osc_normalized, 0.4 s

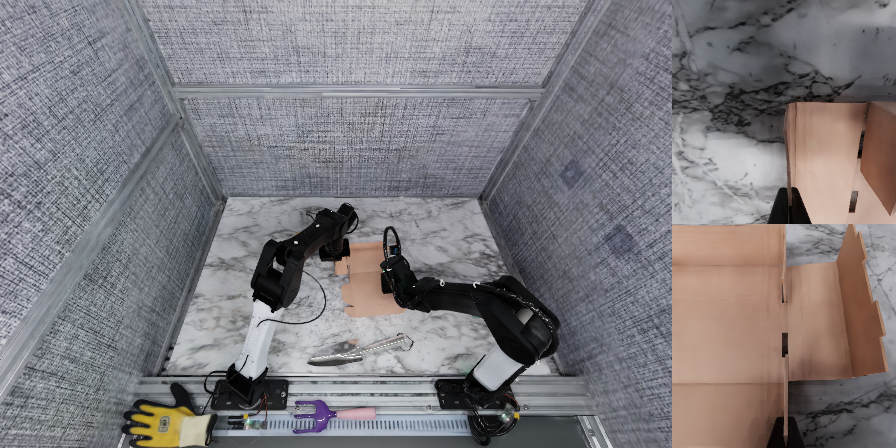R 347 -118 34, 70 3 -72, 8 -100 4, 2. L 410 77 35, 13 0 -99, 9 -100 1, 2. Camera -124 72 881, 64 0 -77, 0 -100 0

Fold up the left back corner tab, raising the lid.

[-0.005, 0.031, 0.010, -0.018, 0.451, -0.007, 0.99, -0.076, 0.037, -0.002, 0.002, -0.001, 0.002, 1.00]
